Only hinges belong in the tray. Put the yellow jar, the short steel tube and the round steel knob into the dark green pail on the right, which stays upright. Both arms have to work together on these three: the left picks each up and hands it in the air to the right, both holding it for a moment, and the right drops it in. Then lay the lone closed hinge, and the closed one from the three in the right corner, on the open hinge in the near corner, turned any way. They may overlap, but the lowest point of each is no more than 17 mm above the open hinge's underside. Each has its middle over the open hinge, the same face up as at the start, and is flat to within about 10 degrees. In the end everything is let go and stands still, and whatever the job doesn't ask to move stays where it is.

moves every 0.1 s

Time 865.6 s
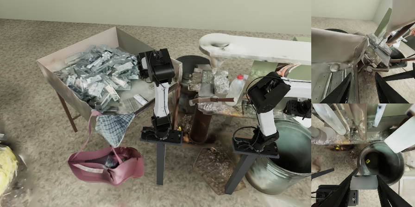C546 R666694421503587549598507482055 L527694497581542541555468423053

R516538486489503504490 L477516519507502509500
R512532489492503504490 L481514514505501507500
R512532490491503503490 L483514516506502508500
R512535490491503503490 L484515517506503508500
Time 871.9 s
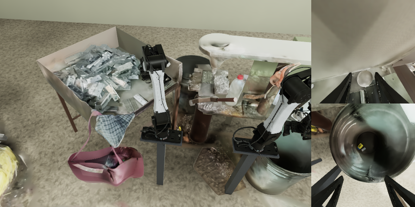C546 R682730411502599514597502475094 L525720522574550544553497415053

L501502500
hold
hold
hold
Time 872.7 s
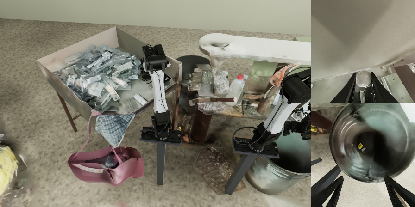C546 R682730411502599514597502475094 L525720522574551545553497416034

L500500499500500500467
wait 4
R496489501503500501500 L500495499
R492478502506500501500 L500489499
R484458507512499500500 L497477498
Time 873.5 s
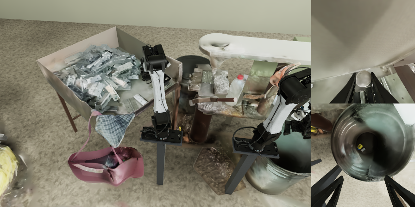C546 R681726411504599516597500474094 L525720521574551545553497416034

R477444511517498501500 L495464496
R469436518520497502500 L493449489499499498490
R464434522522496503500 L490436485500498496490
R460445523520495505500 L493439479500497493490
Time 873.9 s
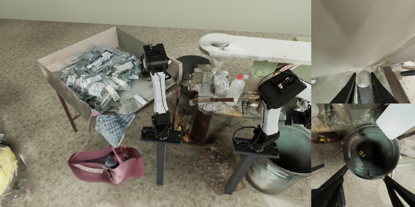C546 R677709414510595531597498475094 L525713518574553542554492416034

R460454522518495506500 L494449474497496490490
R462460522517495506500 L500461469494495487490
R473471518513496505500 L502473475494496488490
R474470518513496503500 L504474476494496488490
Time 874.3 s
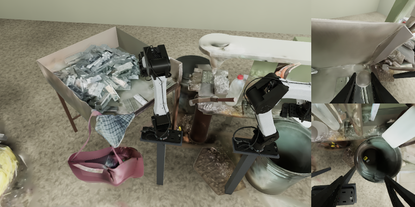C546 R666696419507589545598503479094 L525703509575550543557483420034

R472469519513496503500 L505472478495496487490
R468463522515495501500 L506470474494495486490
R475469518512496502500 L504471481497496488490
R473471519513496503500 L505471482496496488490
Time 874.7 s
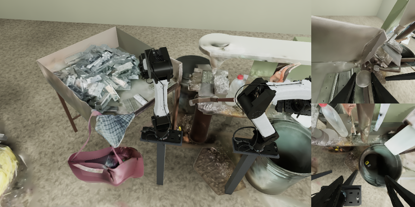C546 R659688422508585553599501484094 L527700502577547543559473424034

R471472520513495504500 L507472481496495487490
R466468523515494504500 L509472476494495486490
R473471518513496503500 L507474483497496488490
R472471518513495504500 L508472487497497488490
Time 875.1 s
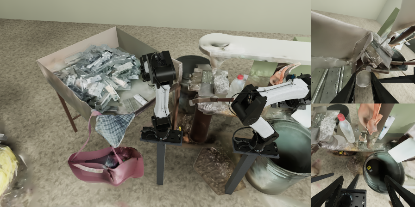C546 R651681427505579561600501490094 L529697495579544543560462430034

R470471520514493505500 L511473485496497488490
R465468523516491505500 L515472481494497487490
R474473518513494504500 L511474487498498489490
R474472518513493505500 L515472487497499488490
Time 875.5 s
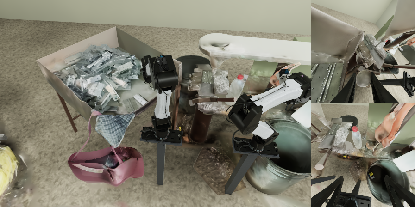C546 R641675432498571570600502500094 L532693489580541544560449438034

R472470519514491506500 L518473485495499486490
R472470520515490505500 L520472484494499487490
R471467521517489505500 L522468482493499485490
R470465522518487505500 L524466482491499484490
